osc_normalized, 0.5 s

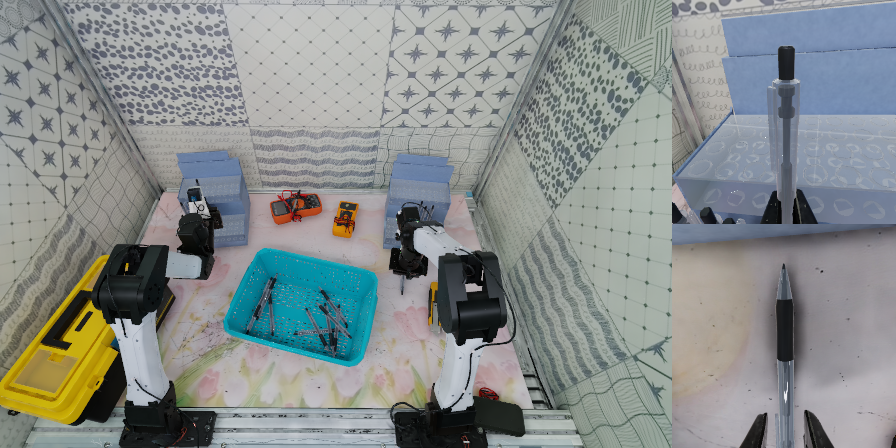R 393 -271 33, 15 -3 -99, -20 -98 0, 23. L 569 331 145, 97 25 -4, 25 -97 -7, 8. Camera -115 -67 888, 63 0 -78, 0 -100 1

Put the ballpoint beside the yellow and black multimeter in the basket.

[-0.001, -0.003, -0.100, 0.000, 0.000, 0.000, 0.53, 0.001, -0.002, -0.020, 0.000, 0.000, 0.000, 1.00]
